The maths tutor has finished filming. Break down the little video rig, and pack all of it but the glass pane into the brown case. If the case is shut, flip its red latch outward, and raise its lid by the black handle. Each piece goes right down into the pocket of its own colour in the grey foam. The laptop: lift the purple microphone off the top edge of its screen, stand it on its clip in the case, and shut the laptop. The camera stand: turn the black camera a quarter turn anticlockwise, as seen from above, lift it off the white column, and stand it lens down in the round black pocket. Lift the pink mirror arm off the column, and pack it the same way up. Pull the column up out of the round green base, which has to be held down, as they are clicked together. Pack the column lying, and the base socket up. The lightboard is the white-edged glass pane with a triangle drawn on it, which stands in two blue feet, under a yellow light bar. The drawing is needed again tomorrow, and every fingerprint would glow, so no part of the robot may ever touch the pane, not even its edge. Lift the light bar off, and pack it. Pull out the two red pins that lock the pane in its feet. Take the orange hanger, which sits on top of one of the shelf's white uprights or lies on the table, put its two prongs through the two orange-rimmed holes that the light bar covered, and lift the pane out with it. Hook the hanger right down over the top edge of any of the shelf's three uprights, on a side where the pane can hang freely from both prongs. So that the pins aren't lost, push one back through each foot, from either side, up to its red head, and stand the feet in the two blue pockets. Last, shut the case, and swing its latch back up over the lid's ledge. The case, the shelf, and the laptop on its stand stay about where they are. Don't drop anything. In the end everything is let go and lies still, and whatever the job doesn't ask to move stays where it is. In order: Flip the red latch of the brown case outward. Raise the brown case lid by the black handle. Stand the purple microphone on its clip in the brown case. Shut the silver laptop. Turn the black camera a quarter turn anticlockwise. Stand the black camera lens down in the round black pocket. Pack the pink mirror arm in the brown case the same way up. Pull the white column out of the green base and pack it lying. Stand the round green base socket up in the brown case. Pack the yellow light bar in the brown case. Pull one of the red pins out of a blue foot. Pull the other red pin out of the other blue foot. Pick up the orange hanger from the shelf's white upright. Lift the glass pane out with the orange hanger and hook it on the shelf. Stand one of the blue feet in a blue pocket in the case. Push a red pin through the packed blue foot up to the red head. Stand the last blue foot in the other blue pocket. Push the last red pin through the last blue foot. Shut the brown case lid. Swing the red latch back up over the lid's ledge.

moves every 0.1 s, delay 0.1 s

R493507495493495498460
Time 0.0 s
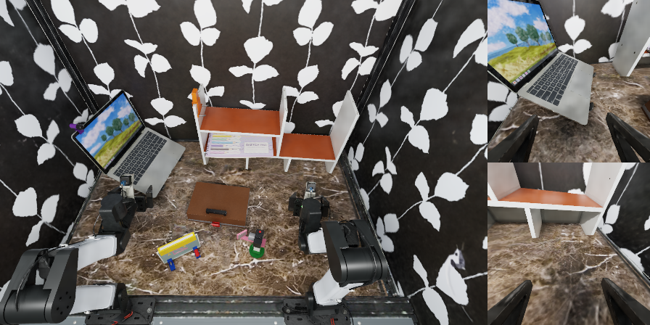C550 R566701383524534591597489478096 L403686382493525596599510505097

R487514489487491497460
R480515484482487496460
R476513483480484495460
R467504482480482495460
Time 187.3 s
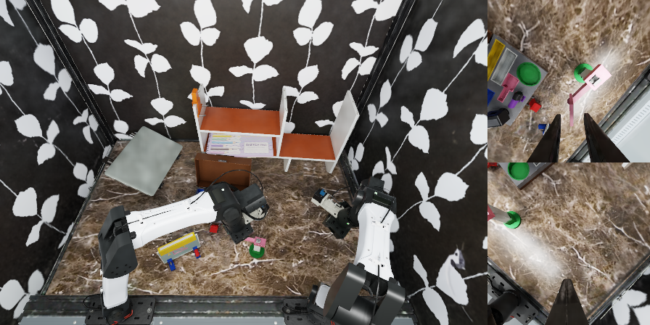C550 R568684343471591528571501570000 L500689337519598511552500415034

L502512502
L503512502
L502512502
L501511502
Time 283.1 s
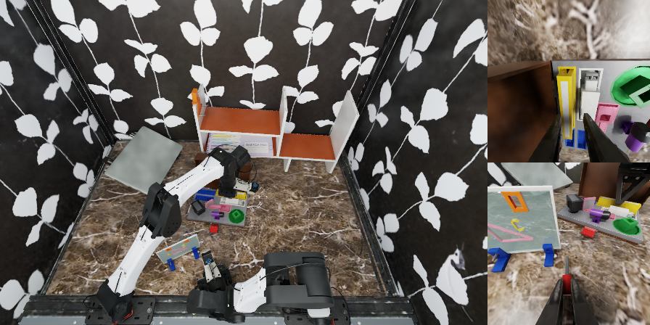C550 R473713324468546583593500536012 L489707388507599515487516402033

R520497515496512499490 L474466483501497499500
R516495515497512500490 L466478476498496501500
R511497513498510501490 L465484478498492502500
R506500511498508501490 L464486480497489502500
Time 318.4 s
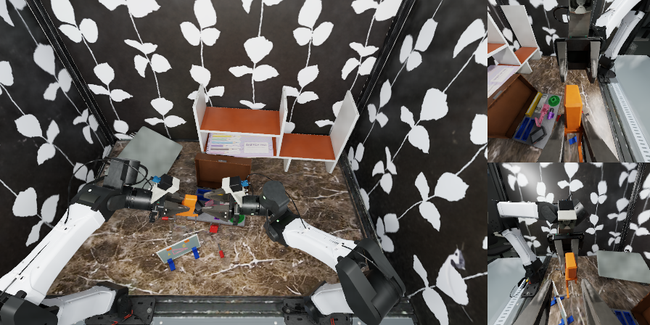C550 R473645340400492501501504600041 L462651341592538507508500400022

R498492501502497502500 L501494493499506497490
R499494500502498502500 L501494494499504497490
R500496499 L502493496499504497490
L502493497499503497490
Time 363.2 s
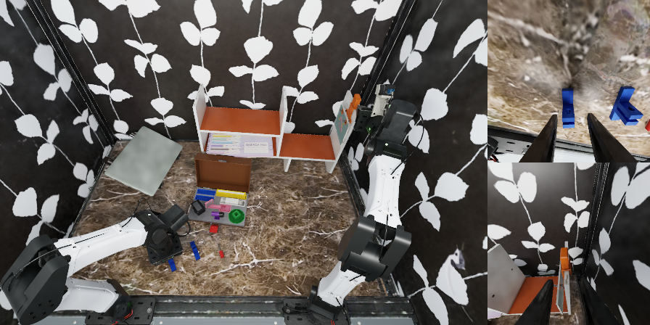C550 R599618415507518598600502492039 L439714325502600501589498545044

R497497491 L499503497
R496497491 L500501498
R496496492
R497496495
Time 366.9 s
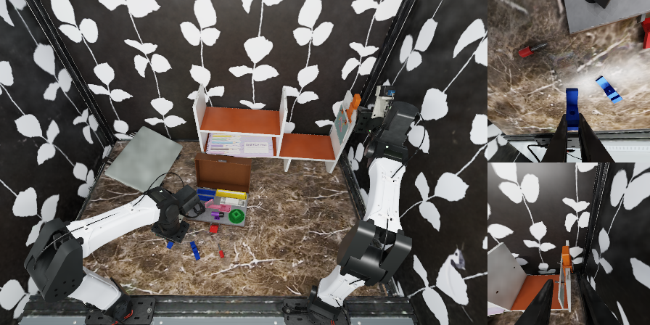C550 R598618412507517598600501492039 L442700341486599509591517462016

L510479542504529508490
L511480544504529508490
L512481545504529508490
L513483545504529508490
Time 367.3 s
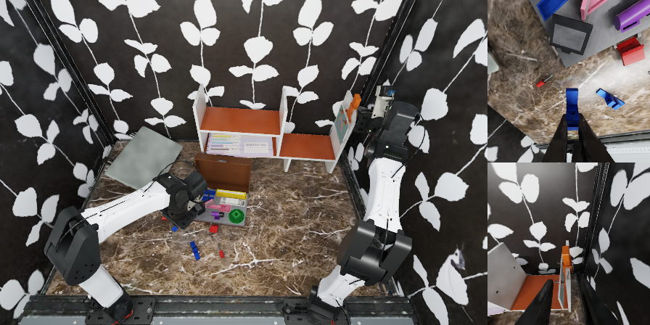C550 R598618412507517598600501492039 L446696352484598515578522442016

L514484545504529508490
L508488532503521506490
L508489532504521506490
L510490536504523506490
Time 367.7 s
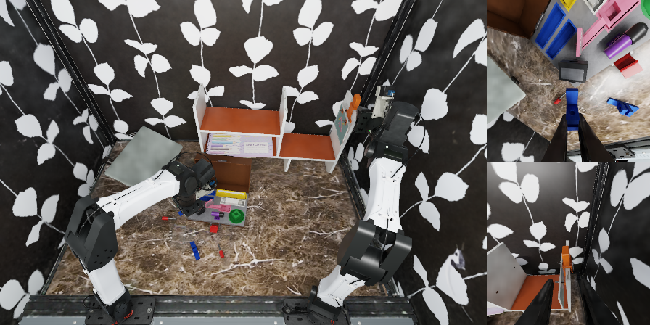C550 R598618412507517598600501492039 L451693363483596521560527424016

L516491545505526505490
L518493548506527505490
L518496547507528505490
L519498546508528505490
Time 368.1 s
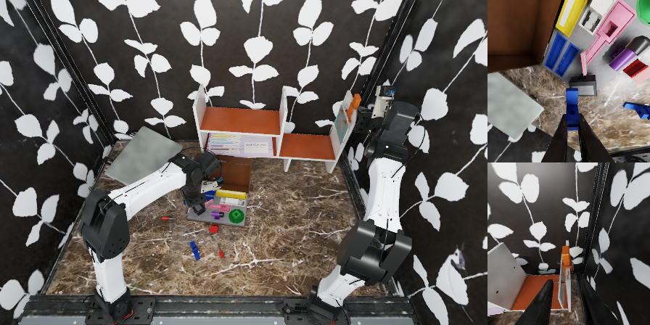C550 R598618412507517598600501492039 L455693373484595526538530413016

L520501546509529505490
L520503546509529504490
L515500535508520503490
L514501533508519502490
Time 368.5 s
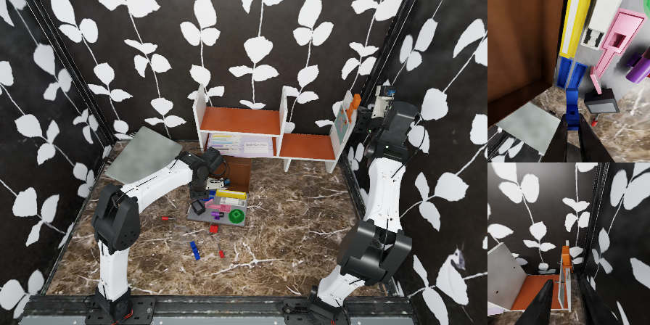C550 R598618412507517598600501492039 L459697383487594532511534406016

L513502530509518501490
L513503530509518501490
L509507523506513501490
L505511516503510502490
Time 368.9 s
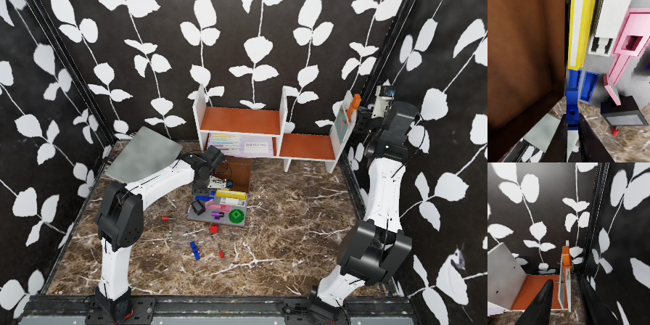C550 R598618412507517598600501492039 L462699389491592538494538408016

L503513510502507501490
L501512508501505501490
L501510508502504500490
L502508508502503500490
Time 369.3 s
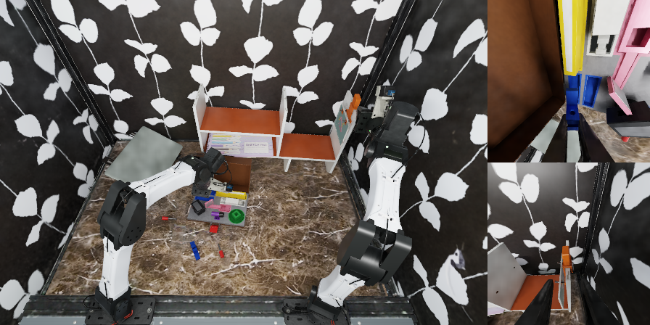C550 R598618412507517598600501492039 L462702391491592539485537408016

L502509507502503500490
L502508507
L502505507
L502503508
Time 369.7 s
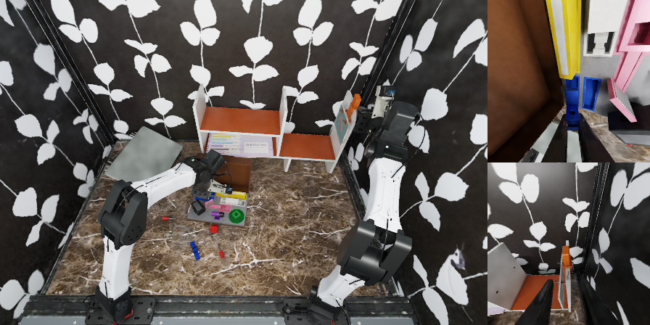C550 R598618412507517598600501492039 L461705391491592538482536409016

L503501508
L502501507
L502501507
L502501507
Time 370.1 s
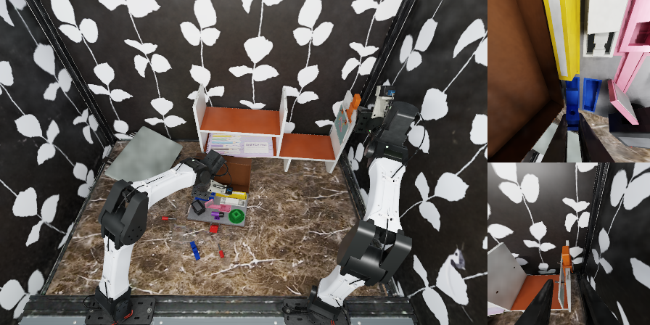C550 R598618412507517598600501492039 L462705391491592539481537409016

L502501506
L501500504
L501499502
L501498501
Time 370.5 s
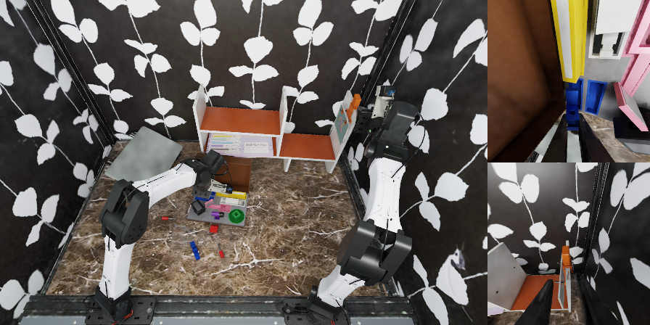C550 R598618412507517598600501492039 L462706392491591540482538409016

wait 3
L499502501
L498505502501500500490
L497507503502499500490
L497510502
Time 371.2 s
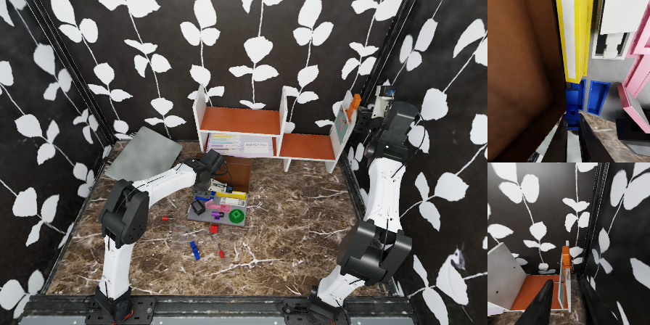C550 R598618412507517598600501492039 L462706393492591541483539410016

L498509501
L499508502
L499508501
L499507501
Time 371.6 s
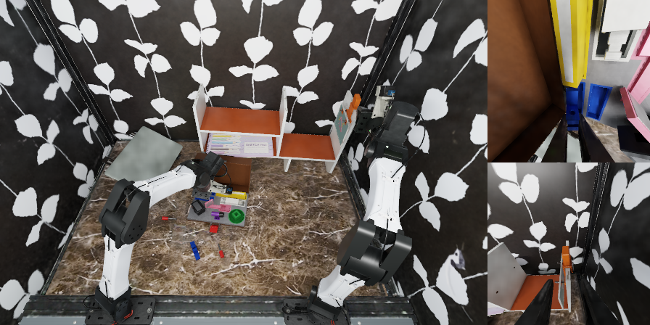C550 R598618412507517598600501492039 L462708393492591542483540410016

L498506500
L498504500
L498504500
L498503499
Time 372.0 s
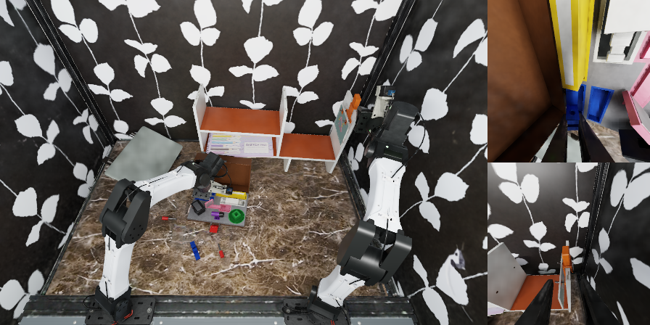C550 R598618412507517598600501492039 L462709393492590542483540410016

L498503499
L498503499
L498503499
L499502500
hold
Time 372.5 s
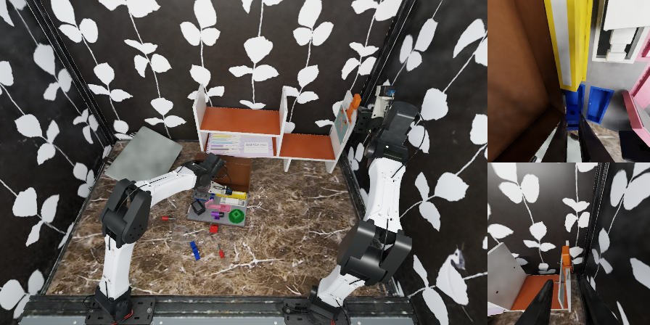C550 R598618412507517598600501492039 L461710393491590542483540410016

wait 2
L503500497
L505500494
L507500494
L507500493
L504504486497500500490
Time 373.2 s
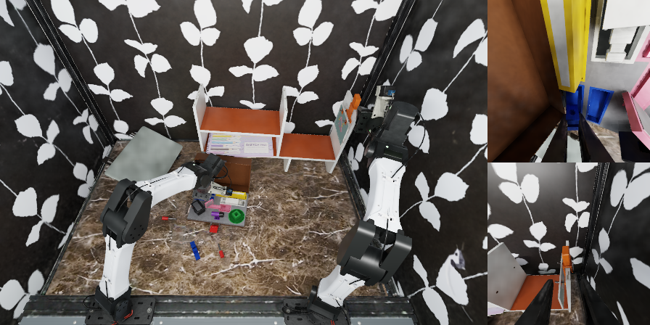C550 R598618412507517598600501492039 L462710393491590542482540410016

L499507480493500501490
L497506481490499501490
L496505482487499502490
L497504484484498502490
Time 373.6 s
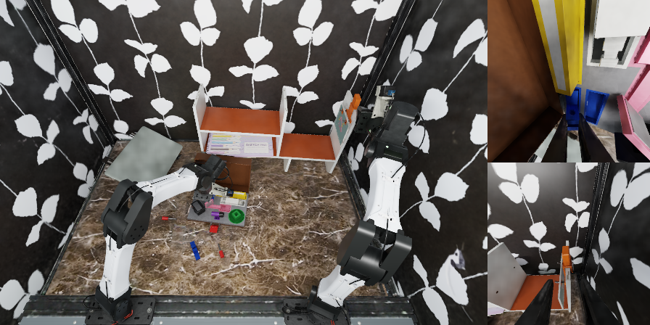C550 R598618412507517598600501492039 L462710392490590542483540410016

L498504484482498502490
L498504484482498501490
L498502484482498501490
L498501484482498502490
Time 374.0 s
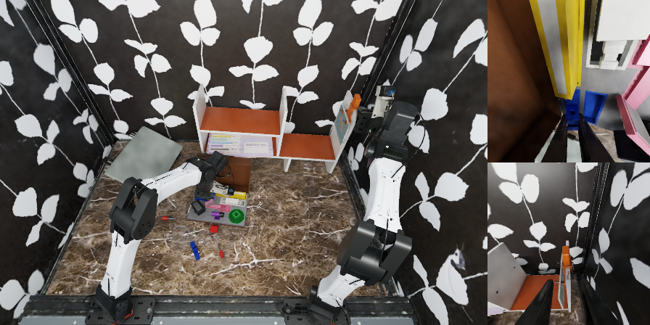C550 R598618412507517598600501492039 L462711392487594531483529406016

L497501483482498502490
L502500489486499499490
L505500494490499497490
L508499498492499496490
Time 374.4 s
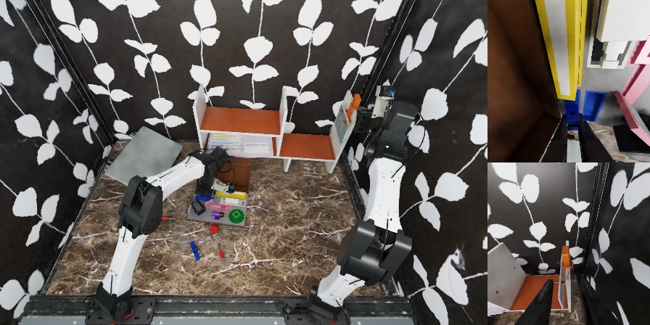C550 R598618412507517598600501492039 L463711393486596522484520403016

L509499501495500496490
L509499500496500496490
L507500500497500494490
L506501500498500492490
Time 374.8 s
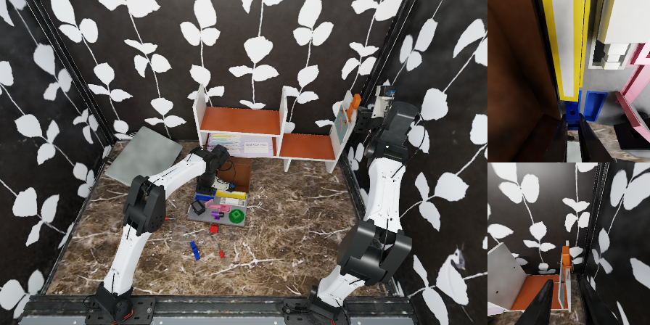C550 R598618412507517598600501492040 L463711393486597518485516402016

L506501500498500490490
L506502501498500489490
L505502501498501489490
L505502501499501489490
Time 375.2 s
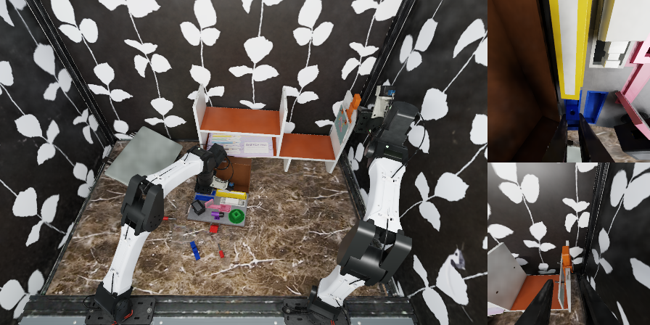C550 R598618412507517598600501492040 L463712393492598516487514402016

L503502500499501491490
L501503499499500493490
L499503499499500495490
L500502499499500497490
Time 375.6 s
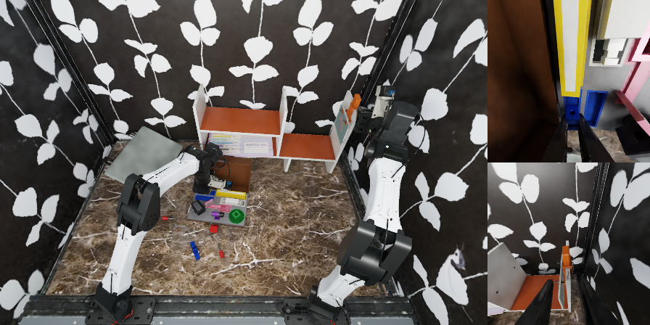C550 R598618412507517598600501492040 L462712393499599514488514402016

hold
hold
hold
hold
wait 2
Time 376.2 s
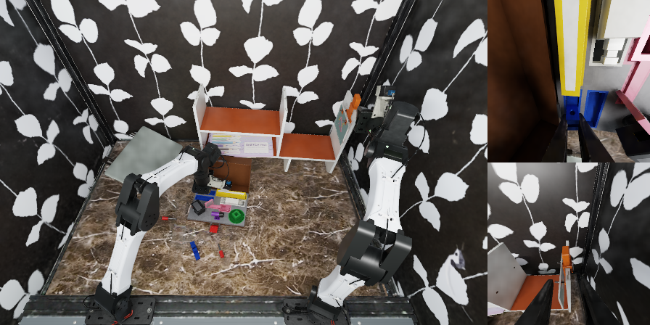C550 R598618412507517598600501492040 L462712393500599514488514402016

hold
L500500499500500500514
L500500499499500500508
L500500499499500500506
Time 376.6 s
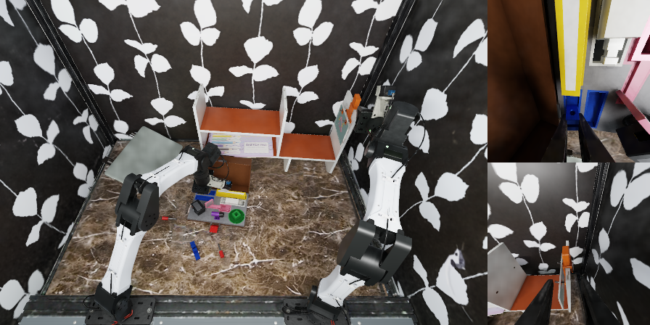C550 R598618412507517598600501492040 L462713393500599514488514402021

L500498499
L501498499
L501498499
L501498499
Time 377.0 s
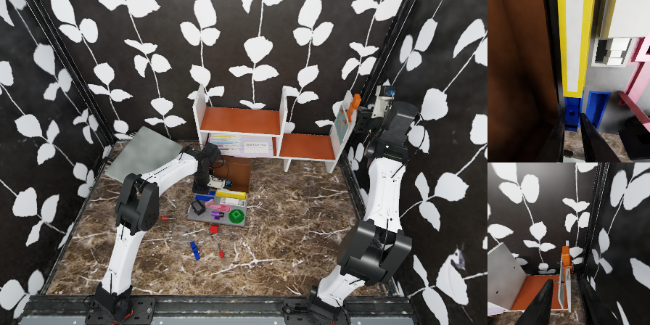C550 R598618412507517598600501492040 L462713394500599515488514402024

L501498499
L501498500
hold
hold
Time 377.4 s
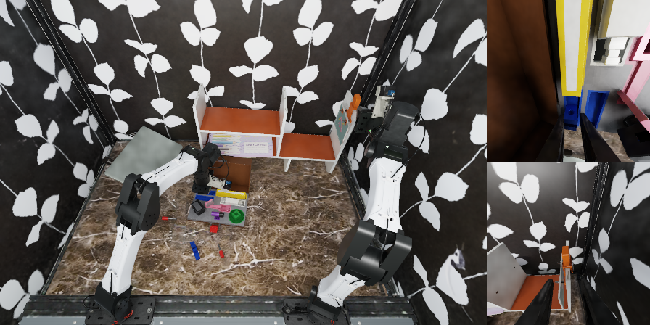C550 R598618412507517598600501492040 L462712393500599514488514402024

hold
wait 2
L502491494498501499500
L503481488496502498500
L501463490498503491513
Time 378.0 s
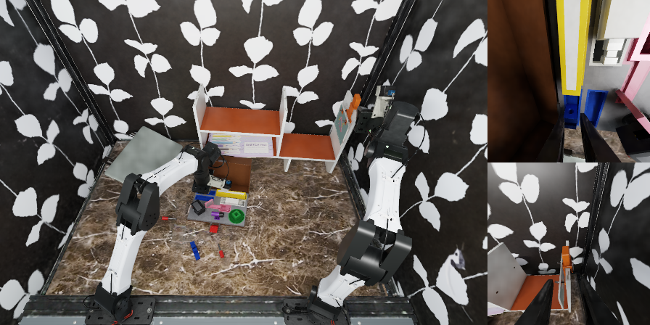C550 R598618412507517598600501492040 L462712393500599513488513402024

L499449494501503485513
L486451489501503483508
L473456485501501482500
L467470479500501484500
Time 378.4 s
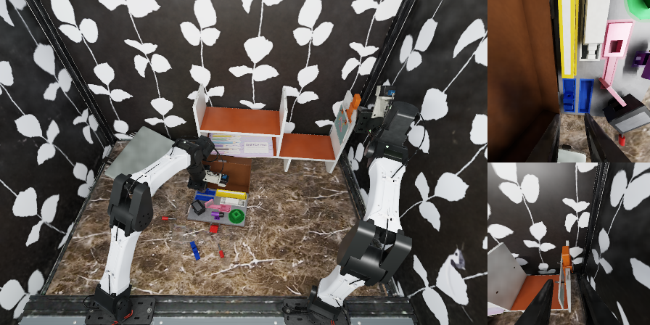C550 R598618412507517598600501492040 L460702391512599510489511401036

L468485478499502486500
L471493478499503486500
L473495478500503486500
L472496479501502487500
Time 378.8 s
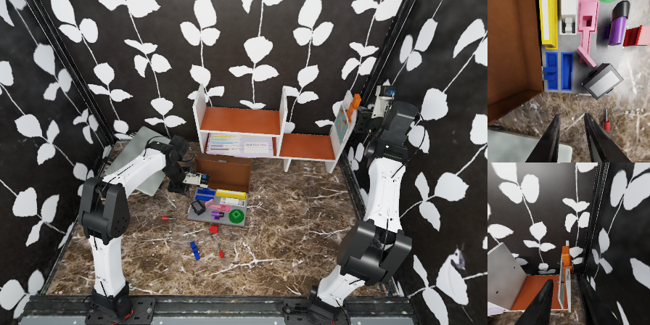C550 R598618412507517598600501492040 L447700383523597505492507401036

L472496480501500488500
L472498480501500489500
L482497486502501491500
L482500484502501489500
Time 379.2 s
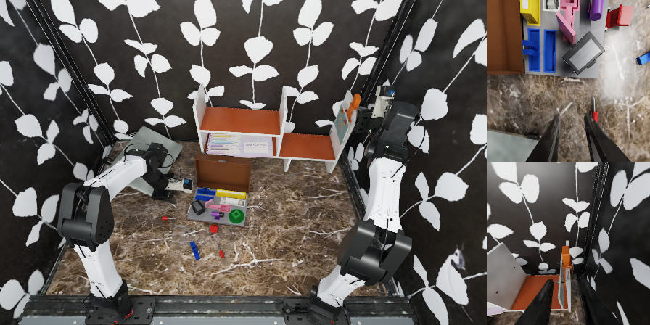C550 R598618412507517598600501492040 L435702376532595502496503400036

L481502483502501488500
L479504480501501487500
L484500486502501489500
L491500489502502490500
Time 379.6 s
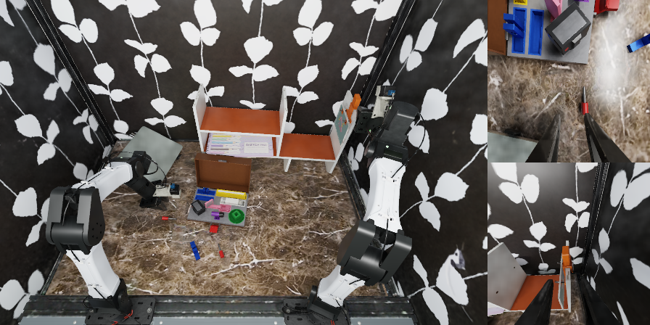C550 R598618412507517598600501492040 L426706371540592500500500400036

L495500490502502491500
L496501489501501492500
L495501489501500493500
L496501490501500493500
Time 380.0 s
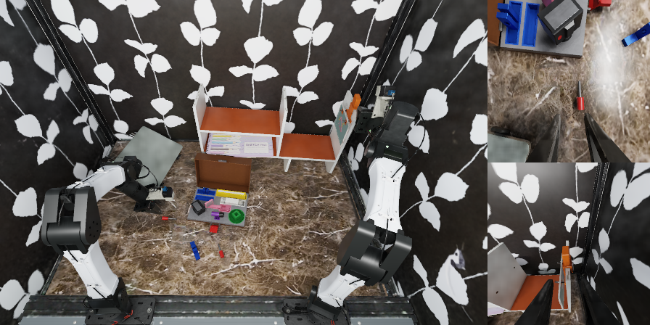C550 R598618412507517598600501492040 L423708368547588499500498400036

L498501491501500494500
L499501492500500494500
L499501492500500495500
L498502491500500495500
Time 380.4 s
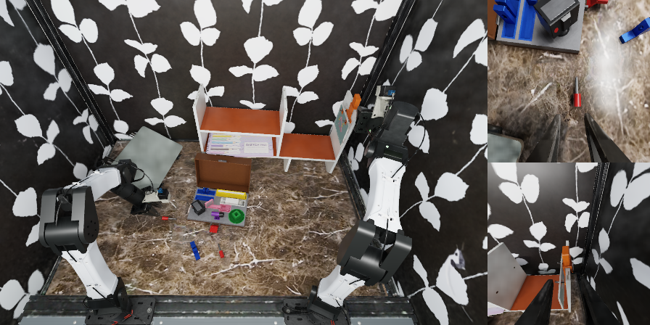C550 R598617412507517598600501492040 L421709367550587499501498400036

L499503490499500495500
L501502492499500496500
L503500494500501497500
L504500494499501497500
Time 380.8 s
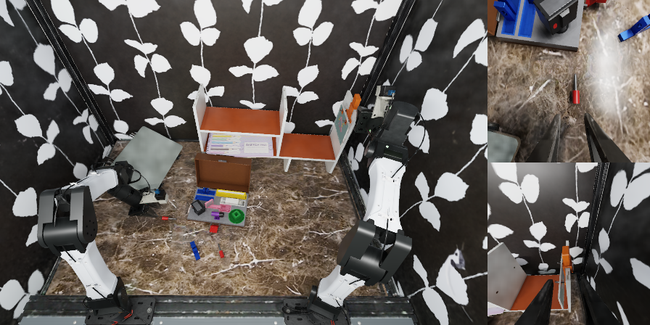C550 R598617412507517598600501492040 L419709366551586499502498400036

L504501494
L504501494
L503501494
L502500495
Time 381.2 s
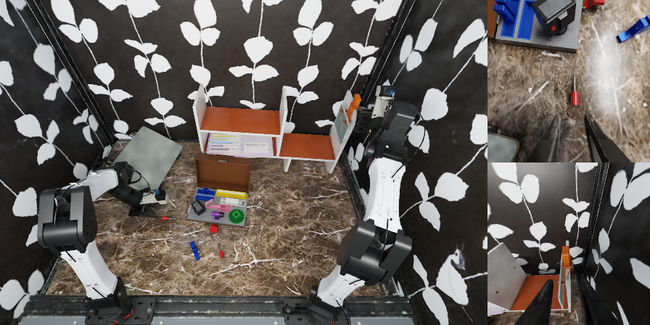C550 R598617412507517598600501492040 L420709366553585499501498400036

L501499498
hold
hold
hold
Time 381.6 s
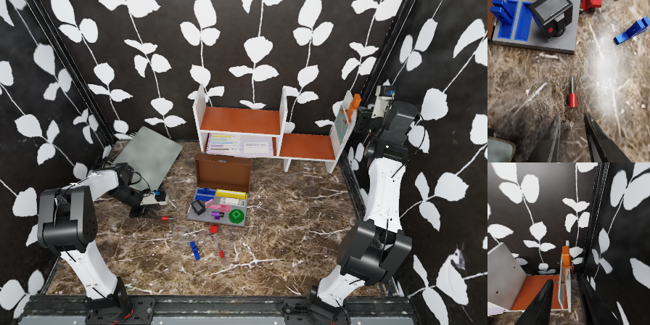C550 R598617412507517598600501492040 L421710365554584498501497400036

L504505499
L508509498501499500500
L510512499
L510511502
L509507506504499501500
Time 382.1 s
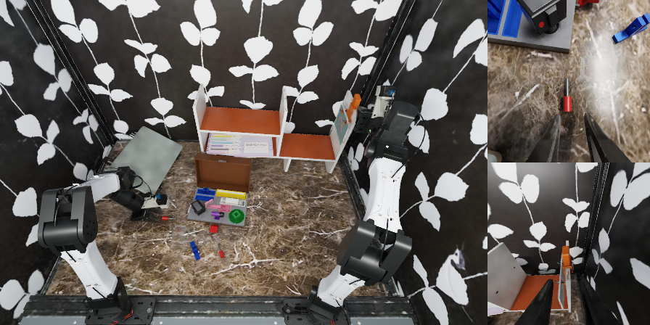C550 R598617412507517598600501492040 L422713362554584497501495400036

L508506507503498501500
L507505506503498501500
L506505507503498501500
L506506506
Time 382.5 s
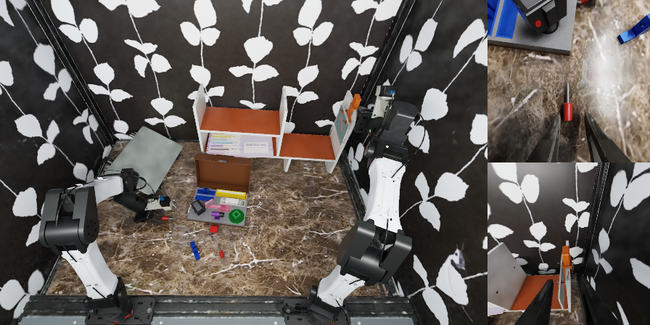C550 R598617412507517598600501492040 L424715363554584498502497400036

L505504506
L504503505
L503502505
L503501504
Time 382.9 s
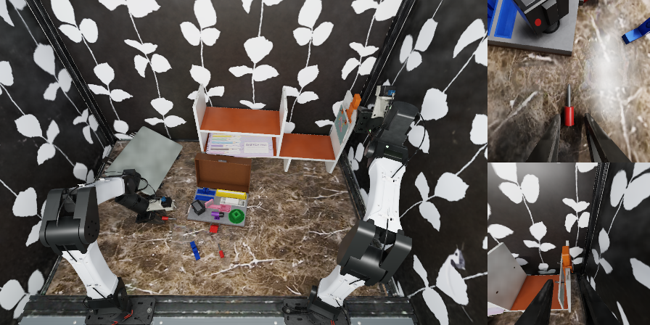C550 R598617412507517598600501492040 L425717363554584499502498400036

L503501504
L503501503
L502501502
hold
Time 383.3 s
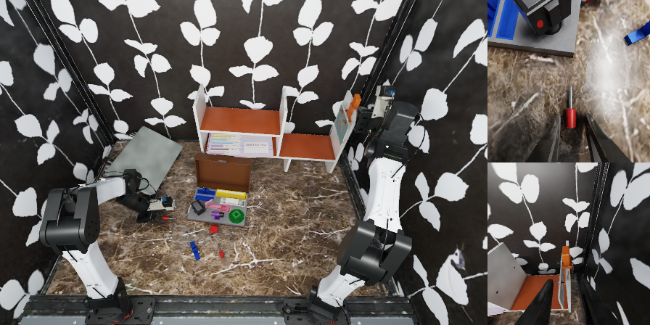C550 R598617412507517598600501492040 L425717364554584500503499400036

hold
hold
hold
hold
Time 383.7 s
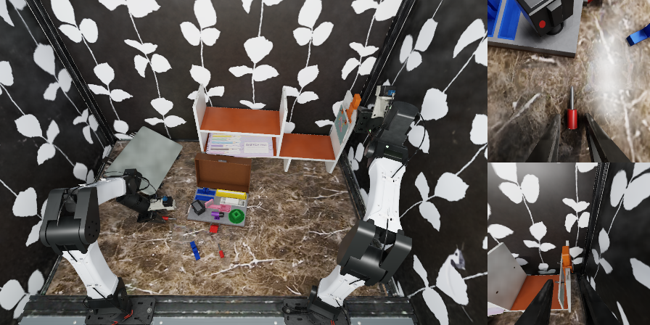C550 R598617412507517598600501492040 L425717364553584501503499400036

L499500500500501500465
L499500500500501500465
L499500500500501500478
L499500500500500500489
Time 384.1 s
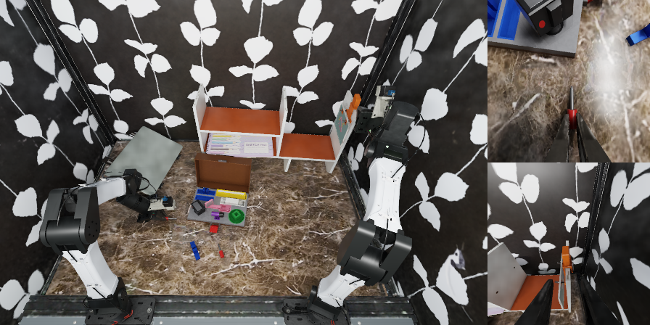C550 R598617412507517598600501492040 L425717364553584501503499400012

L499500500500500500489
L499500500500500500489
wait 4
L502488500499500499490
L504476501499500497490
L511465520506501496490
L518457539513501494490
